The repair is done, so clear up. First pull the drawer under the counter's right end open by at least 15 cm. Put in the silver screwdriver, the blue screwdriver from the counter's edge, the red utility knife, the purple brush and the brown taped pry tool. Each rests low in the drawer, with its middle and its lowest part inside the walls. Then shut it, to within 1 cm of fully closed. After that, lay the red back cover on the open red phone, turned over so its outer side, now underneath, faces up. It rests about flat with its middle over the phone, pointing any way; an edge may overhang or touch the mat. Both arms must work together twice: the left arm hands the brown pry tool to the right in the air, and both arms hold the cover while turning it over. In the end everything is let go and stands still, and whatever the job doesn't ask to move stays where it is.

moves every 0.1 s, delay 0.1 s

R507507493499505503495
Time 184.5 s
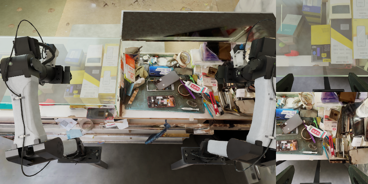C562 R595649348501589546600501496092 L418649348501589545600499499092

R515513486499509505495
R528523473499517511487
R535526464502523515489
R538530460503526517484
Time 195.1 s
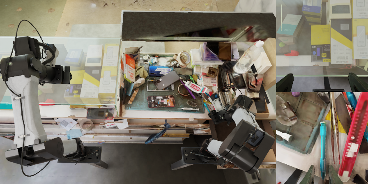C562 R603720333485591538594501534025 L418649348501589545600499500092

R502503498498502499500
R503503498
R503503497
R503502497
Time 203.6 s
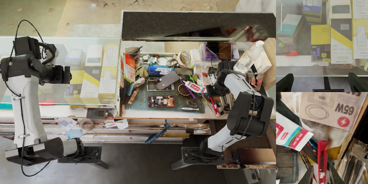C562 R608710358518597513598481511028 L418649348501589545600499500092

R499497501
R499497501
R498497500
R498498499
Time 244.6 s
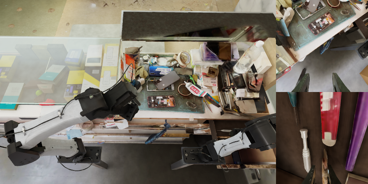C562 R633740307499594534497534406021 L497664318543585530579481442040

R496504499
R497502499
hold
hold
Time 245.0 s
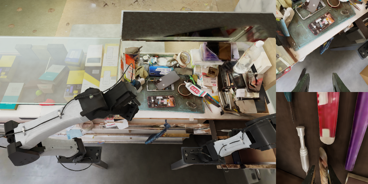C562 R631741307498594534497534406021 L497664318543585530579481442040

hold
hold
hold
hold
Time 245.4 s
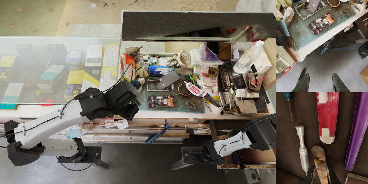C562 R631741307498594534497534406021 L497664318543585530579481442040

R500487496
R500475492
R505457483
R516445477502499493500
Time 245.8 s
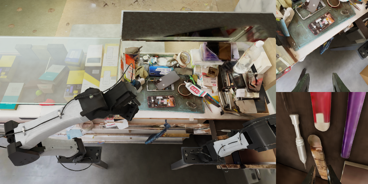C562 R626736303492594532493532405021 L497664318543585530579481442040

R525451462505498490494
R528462449507496489494
R524474438509494491490
R522480435510491491493
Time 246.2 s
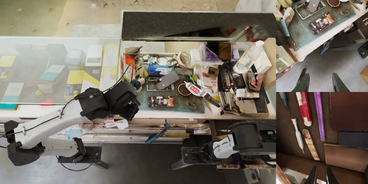C562 R630725289495593536486535407014 L497664318543585530579481442040

R522484433511489490494
R522485431510489489500
R520502445508489489494
R517520459505490489500
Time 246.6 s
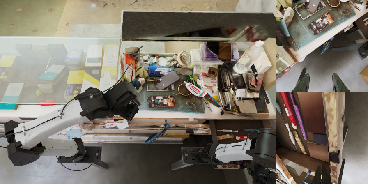C562 R635722267496588547486546412001 L497664318543585530579481442040

R511531485504492492500
R510533500502494493500
R508519519502497495500
R501507535504498499500
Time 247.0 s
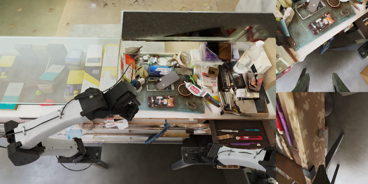C562 R639733260499588548495548412000 L497664318543585530579481442040

R503499551504500500500
R507495556503502498500
R507491567505503499500
R506490572507505500500
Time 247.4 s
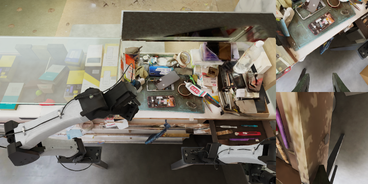C562 R638736273497590544501545410000 L497664318543585530579481442040

R505490573508506501500
R505489572508507501500
R505488572509508501500
R505488571509508502500
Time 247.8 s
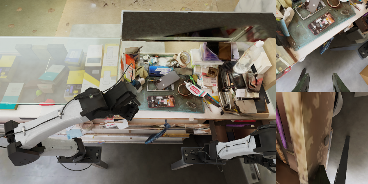C562 R639737294497590543504544410000 L497664318543585530579481442040

R504488569509508503500
R504488566508507503500
R503488555508507503500
R503488545507506503500
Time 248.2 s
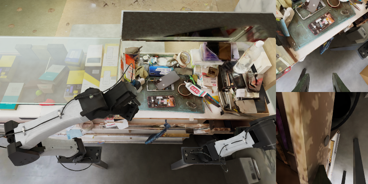C562 R639737314499589545503545411000 L497664318543585530579481442040

R504489534506506503500
R506490530505504501500
R508490523505503500500
R508491517504501500500
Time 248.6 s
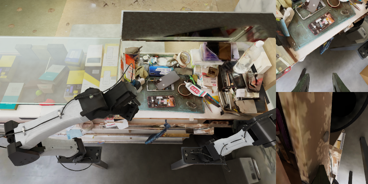C562 R638736322499589547498546412000 L497664318543585530579481442040

R509491512504501500500
R510491511504500499500
R510491511504499498500
R510491511504499498500
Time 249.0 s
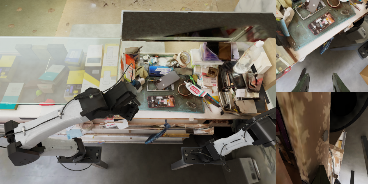C562 R638736323499588547496547412000 L497664318543585530579481442040

R508492510504499498500
R505494508503499499500
R502496505
R501498503
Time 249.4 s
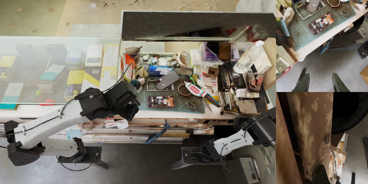C562 R640734325500587549497549413000 L497664318543585530579481442040

R500499502
hold
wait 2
R497489493500500500516
R494478487500500500516
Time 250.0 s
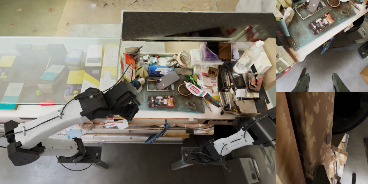C562 R639734325498587549496549413004 L497664318543585530579481442040

R487460482500498499530
R485447481500495495520
R474446488498490492510
R463449498496485491500
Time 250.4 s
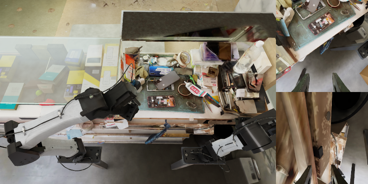C562 R632722321492587549496549413034 L497664318543585530579481442040

R451457505494482492500
R446463509493481493500
R445474511494482493500
R444483514496485494500
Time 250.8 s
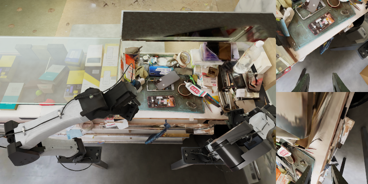C562 R612706325483587546518548414034 L497664318543585530579481442040

R443492516497488496500
R442500516496490498500
R443507515496493500500
R444511514496495500500
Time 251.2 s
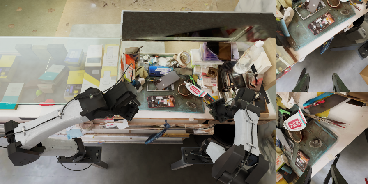C562 R589699334474586544542551425034 L497664318543585530579481442040

R442515509497497500500
R441517505499498500500
R441520497500502502500
R443521493502505502500
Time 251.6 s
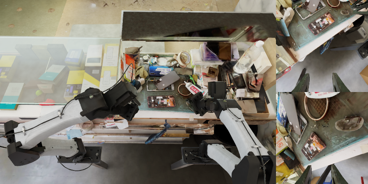C562 R558698340459580543553559440034 L497664318543585530579481442040

R447522487504509503500
R452523484505512504500
R458525482506515505500
R462525483507517505500
